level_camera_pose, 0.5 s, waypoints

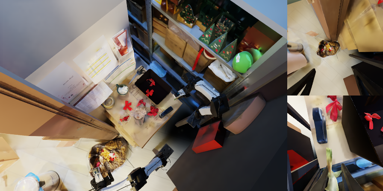R 279 1265 349, -50 82 -28, -48 1 88, 29. L -288 1230 -230, -19 87 46, 92 -1 40, 95. Camera 1351, 0 96 27, 100 0 0
R570816337450582472452501588029 L428808192481587546592499540095

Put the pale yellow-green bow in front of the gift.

R567813336450582473453500588021
